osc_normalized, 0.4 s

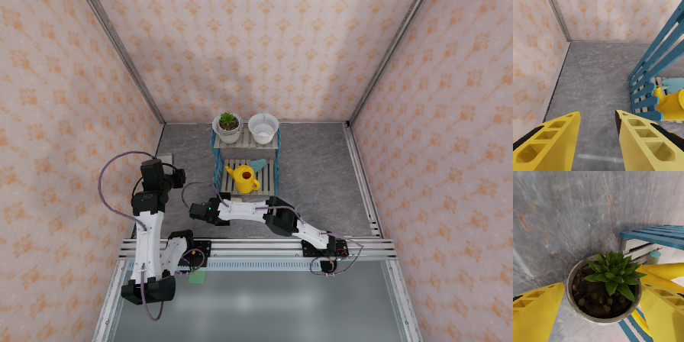R 177 143 52, 52 -7 -85, 85 -2 53, 93. L 248 330 257, 76 7 -65, 10 -100 0, 44. Camera -160 -4 985, 50 0 -87, 0 -100 -1

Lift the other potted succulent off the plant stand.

[0.001, 0.001, -0.002, 0.002, -0.002, 0.012, -1.00, 0.000, 0.000, 0.000, 0.000, 0.000, 0.000, 0.06]
